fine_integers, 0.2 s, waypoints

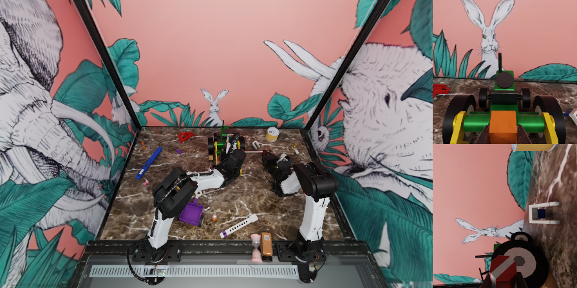R 470 -215 90, 97 23 -9, -9 0 -100, 17. L 447 -6 187, 98 6 -17, 6 -100 1, 22. Camera -118 71 880, 63 -2 -77, 0 -100 2
47020,-21460,9013,-13720,11022,-9847,1742,44749,-639,18736,-23764,-742,-20027,2175

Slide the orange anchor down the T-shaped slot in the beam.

47002,-21477,9005,-13716,11042,-9847,0,45300,-613,18552,-23900,-638,-19983,0
